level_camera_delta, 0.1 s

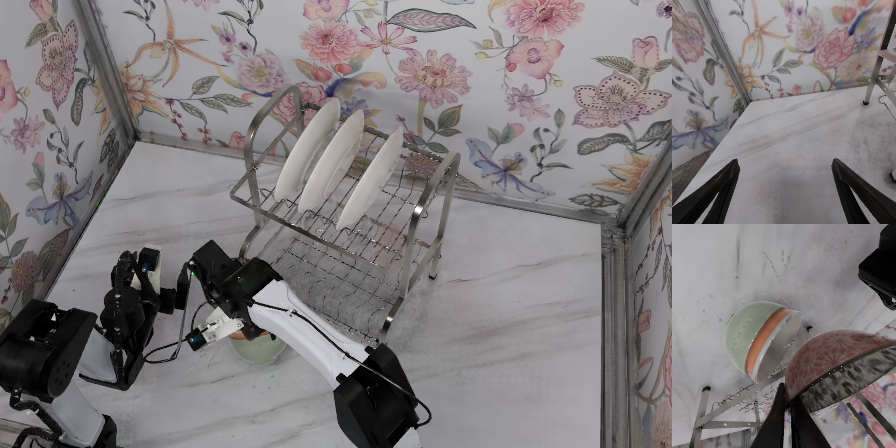R -146 1057 595, -2 91 42, -55 -36 75, 5. L -339 1091 713, 11 16 98, 97 18 -14, 94. Camera 1204, 0 80 59, 100 0 0

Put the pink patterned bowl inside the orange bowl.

R510541490493501490495 L500500500
